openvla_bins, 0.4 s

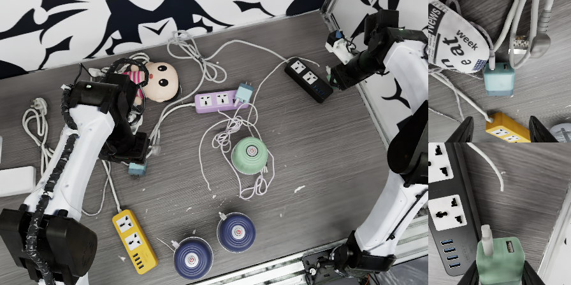R 363 -184 811, -7 7 100, 87 -49 9, 41. L -210 45 705, -3 51 86, 99 10 -3, 58. Camera 772, 1 -31 -95

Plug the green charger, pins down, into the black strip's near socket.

120 127 121 161 127 175 0 128 128 128 128 128 128 166
